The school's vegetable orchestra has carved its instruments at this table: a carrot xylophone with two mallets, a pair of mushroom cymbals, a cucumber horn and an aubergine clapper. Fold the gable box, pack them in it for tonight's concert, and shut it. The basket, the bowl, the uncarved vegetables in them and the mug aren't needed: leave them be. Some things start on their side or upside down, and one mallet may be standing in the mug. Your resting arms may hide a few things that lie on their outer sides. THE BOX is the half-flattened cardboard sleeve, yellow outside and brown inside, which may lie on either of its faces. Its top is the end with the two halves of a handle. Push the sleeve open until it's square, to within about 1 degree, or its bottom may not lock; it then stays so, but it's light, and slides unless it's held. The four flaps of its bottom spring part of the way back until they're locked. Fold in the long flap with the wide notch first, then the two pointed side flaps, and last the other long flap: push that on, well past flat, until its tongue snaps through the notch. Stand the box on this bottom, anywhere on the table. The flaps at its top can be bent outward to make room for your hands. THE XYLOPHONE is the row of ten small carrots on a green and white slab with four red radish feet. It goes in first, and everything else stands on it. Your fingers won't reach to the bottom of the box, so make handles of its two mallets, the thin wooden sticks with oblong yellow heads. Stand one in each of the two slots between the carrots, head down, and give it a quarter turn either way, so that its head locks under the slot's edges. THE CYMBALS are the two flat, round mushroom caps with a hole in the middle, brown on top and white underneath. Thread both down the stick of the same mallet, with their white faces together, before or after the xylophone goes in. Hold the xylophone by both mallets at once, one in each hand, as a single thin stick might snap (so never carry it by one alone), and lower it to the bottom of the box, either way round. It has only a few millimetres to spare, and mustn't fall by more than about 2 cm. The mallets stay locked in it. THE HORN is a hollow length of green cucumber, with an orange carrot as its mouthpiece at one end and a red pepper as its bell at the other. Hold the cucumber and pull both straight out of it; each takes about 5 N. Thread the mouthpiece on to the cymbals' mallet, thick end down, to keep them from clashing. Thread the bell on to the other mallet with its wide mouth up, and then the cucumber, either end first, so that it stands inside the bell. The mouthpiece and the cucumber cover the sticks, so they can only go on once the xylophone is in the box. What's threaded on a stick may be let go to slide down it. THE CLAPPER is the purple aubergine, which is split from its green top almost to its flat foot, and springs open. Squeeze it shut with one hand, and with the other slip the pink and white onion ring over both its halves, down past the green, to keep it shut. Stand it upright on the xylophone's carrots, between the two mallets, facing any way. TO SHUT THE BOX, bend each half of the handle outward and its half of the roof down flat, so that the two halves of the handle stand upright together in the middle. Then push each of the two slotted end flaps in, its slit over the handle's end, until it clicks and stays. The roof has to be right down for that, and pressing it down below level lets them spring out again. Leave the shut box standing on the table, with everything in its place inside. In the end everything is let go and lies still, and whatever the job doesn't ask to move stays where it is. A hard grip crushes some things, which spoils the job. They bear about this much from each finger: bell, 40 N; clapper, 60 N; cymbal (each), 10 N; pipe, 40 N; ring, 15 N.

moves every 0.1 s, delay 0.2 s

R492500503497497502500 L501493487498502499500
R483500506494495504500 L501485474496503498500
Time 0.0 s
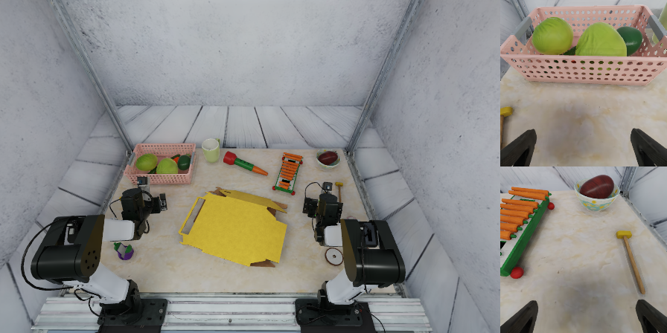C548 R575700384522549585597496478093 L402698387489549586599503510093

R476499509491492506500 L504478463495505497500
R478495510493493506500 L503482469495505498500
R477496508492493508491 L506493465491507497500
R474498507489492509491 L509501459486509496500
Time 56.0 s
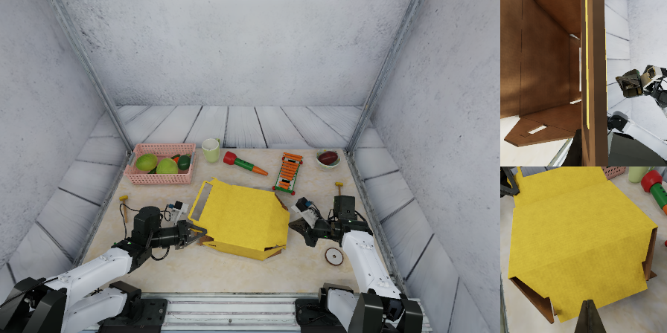C548 R534681345424552539551510585000 L465684340589534530538408492002

R494499482505496504500 L499500503
R495500483504496505500 L499500503
R494502482502496505500 L499500503
R494503481502497505500 L499500503
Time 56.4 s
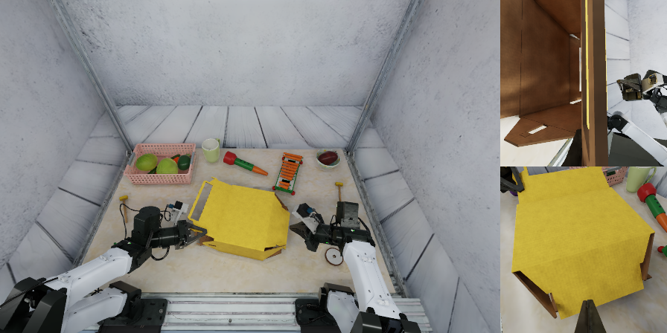C548 R535680342425550543550501586000 L465684340589534530538408492002

R493502482501496505500 L499500504
R493502485499496506500 L499500503
R494502489497497506500 L499500503
R493503490496497506500 L499500503
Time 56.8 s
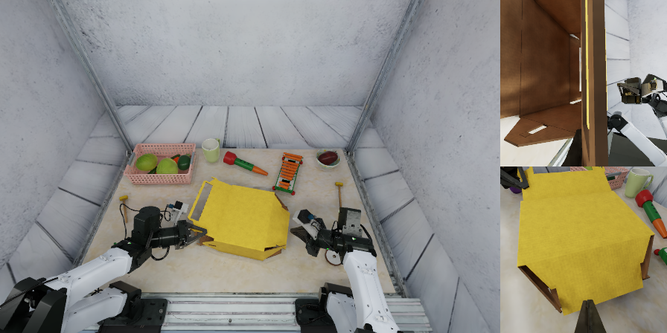C548 R535679340425548546550494586000 L465684340589534530538408492002

R493503490496497506500 L499500503
R493503490496497506500 L499500503
R494502492497497505500 L499500504
R496500495498498504500 L499500503
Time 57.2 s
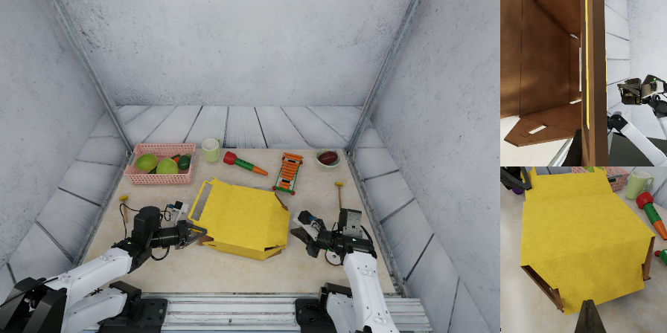C548 R534680339424547545549497587000 L465684340589534530538408492002

R498500497 L499500503
L499500504
L499500504
L499500504
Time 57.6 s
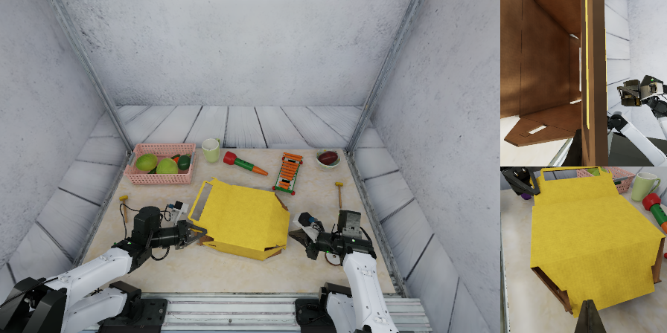C548 R533680337421545542547500588000 L465684340589534530538408492002

L499500503
L499500504
R502505502493503502500 L499500504
R504510503486505505500 L499500504
R505514504480506507500 L499500504
R505514503478507509500 L499500504
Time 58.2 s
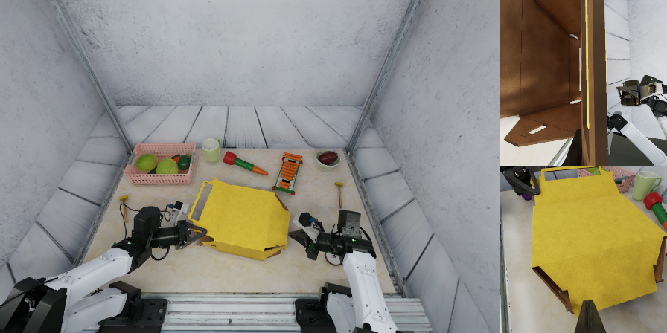C548 R533681338421545541548505587000 L465684340589534530538408492002

R504511503478507509500 L499500504
R504509504479508509500 L499500504
R504507505479508509500 L499500504
R505507506479508510500 L499500504
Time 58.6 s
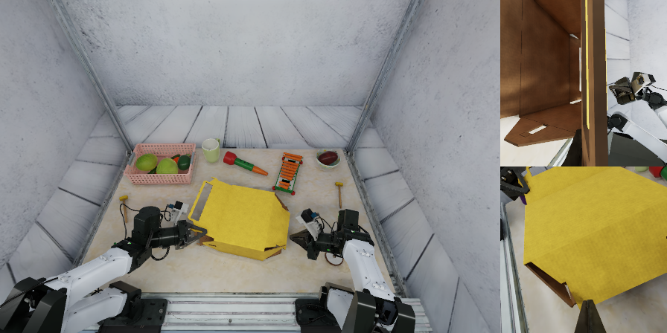C548 R535688338420548535553530579000 L465684340589534530538408492002

R505507507479508510500 L499500504
R505506507479508510500 L499500504
R505506507479508510500 L499500504
R505506507479508510500 L499500504
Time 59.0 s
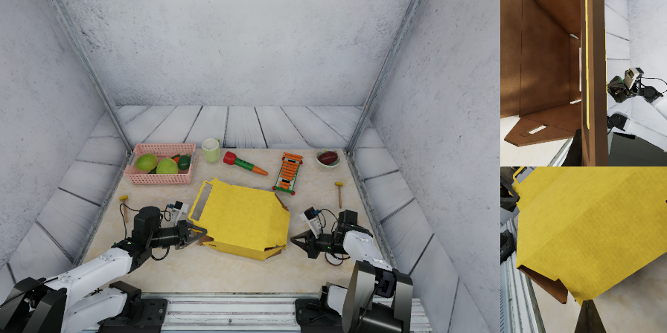C548 R537694338418548530555553565000 L465684340589534530538408492002

R505507507479508510500 L499500504
R505507507479508510500 L499500504
R505507507479509510500 L499500504
R505507506478509510500 L499500504
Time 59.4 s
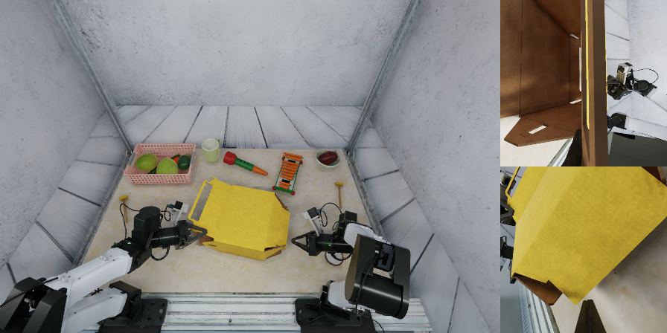C548 R538698339415546526553571546000 L465684340589534530538408492002

R505507506478509510500 L499500504
R505508507477508510500 L499500504
R505508506477508510500 L499500504
R505509505477508510500 L499500504
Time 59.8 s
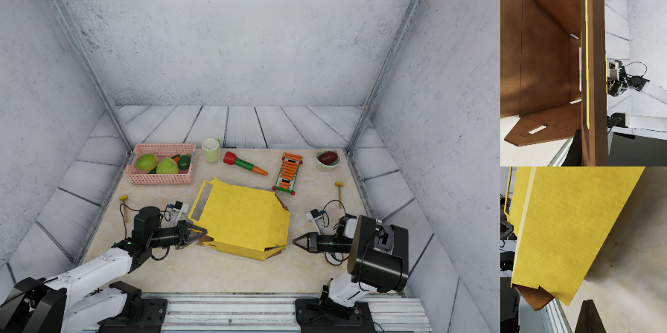C548 R539702340413543523548584525000 L465684340589534530538408492002

R505509505477508510500 L499500504
R504509505476508511500 L499500504
R491505506482506508500 L499500504
R478500506489503505500 L499500504
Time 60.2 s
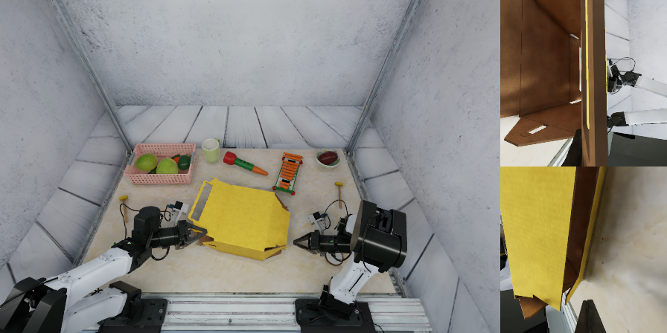C548 R541707341411540521541591502000 L465684340589534530538408492002

R468497508495501503500 L499500504
R467496511 L499500504
R484484514500503507500 L499500504
R499471515502505513500 L499500504
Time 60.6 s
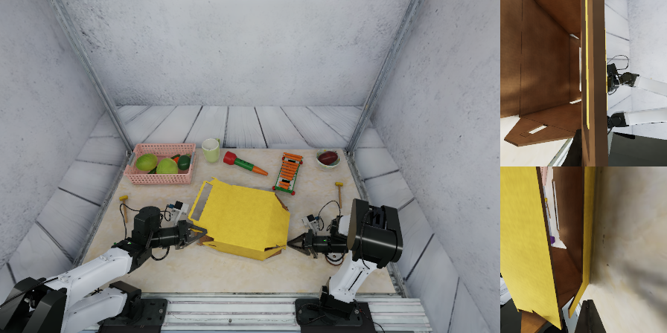C548 R532708340409538516538592493000 L465684340589534530538408492002

R508462512503504513500 L499500504
R508457506503502511500 L499500504
R505454500502500508500 L499500504
R503450497502499507500 L499500503
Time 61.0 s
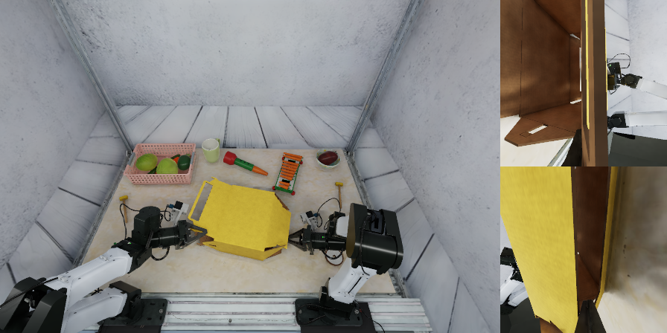C548 R533701344407531521530595492000 L465684340589534530538408492002

R497448496501499506500 L499500503
R492451496499498504500 L499500503
R487455496498498503500 L499500503
R485458499498499503500 L499500503
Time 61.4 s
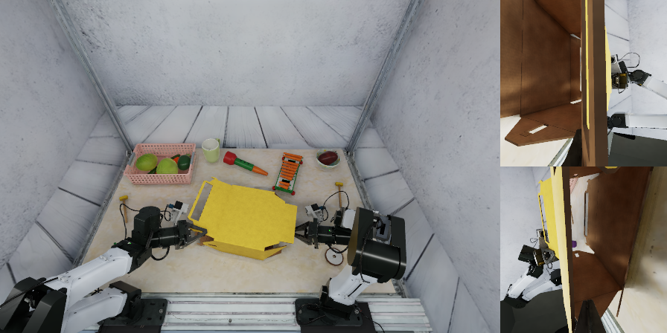C548 R534688344406526522526596496000 L465684340589534530538408492002

R483463501496499503500 L499500503
R482467503496500502500 L499500503
R487476506497501502500 L499500503
R493484506498501502500 L499500503
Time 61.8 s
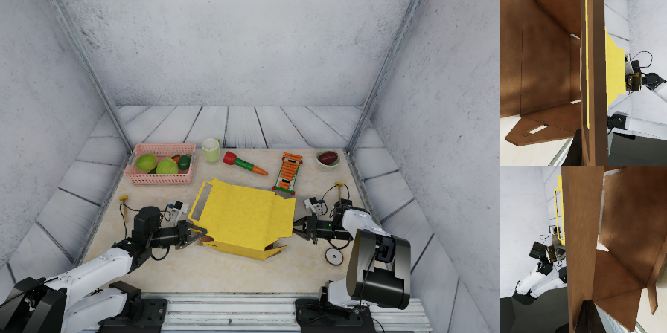C548 R529678343406526520526597496000 L465684340589534530538408492002

R501498505498501502500 L499500503
R504506503 L499500503
R506509502 L499500503
R506508500 L498500504
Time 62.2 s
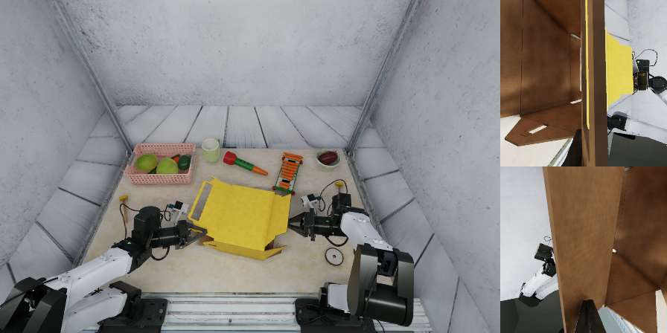C548 R528676344405525520524597493000 L465684340589534530538408492002

R505505499502500500500 L498500504
R504504499 L498500504
R504504500 L499500503
R504506499 L499500503
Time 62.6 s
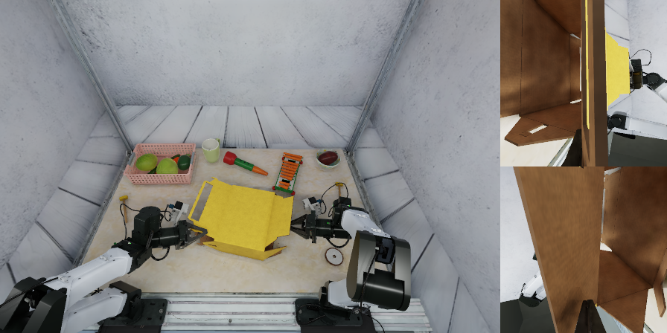C548 R530679344405525521524597493000 L465684340589534530538408492002

R503506499 L499500504
R502503499 L498500504
L498500504
L498500504
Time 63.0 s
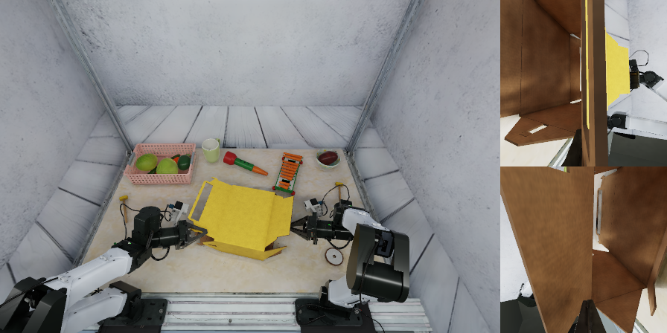C548 R532681344405525521524597493000 L465684340589534530538408492002

L499500503
L499500503
L498500504
L498500504
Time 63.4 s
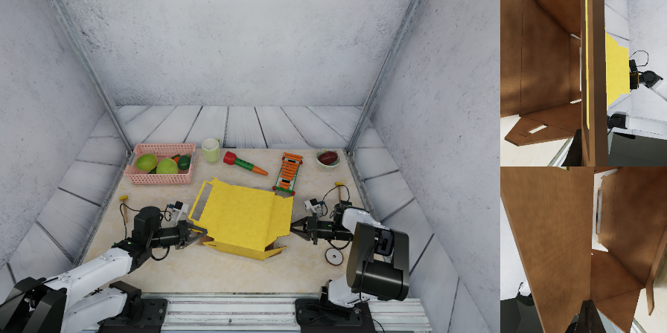C548 R532681344405524521524597494000 L465684340589534530538408492002

R500498501 L498500504
R500498502 L499500503
R500498502 L499500503
L498500504
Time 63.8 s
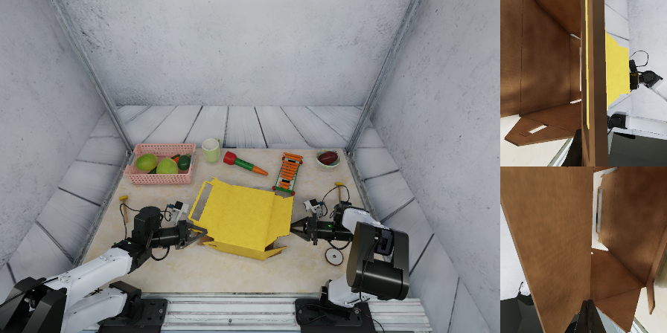C548 R532681343405524520524597493000 L465684340589534530538408492002

L498500504
L498500504
R502514498500498499500 L499500503
R504529495500496499500 L499500503
R504528495500496499500 L499500503
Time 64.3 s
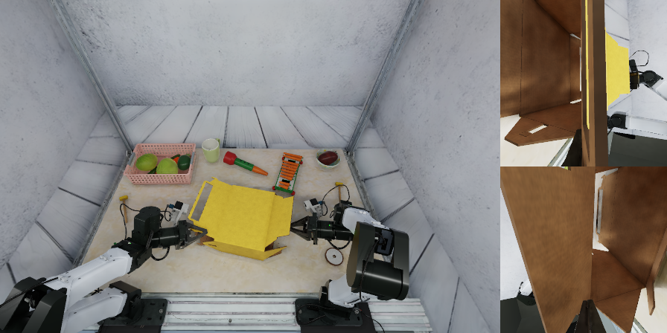C548 R532681344405524520524597494000 L465684340589534530538408492002

R496531490502492497500 L498500504
R487533487504487494500 L498500504
R487532487502487494500 L498500504
R490525479501491495500 L499500503
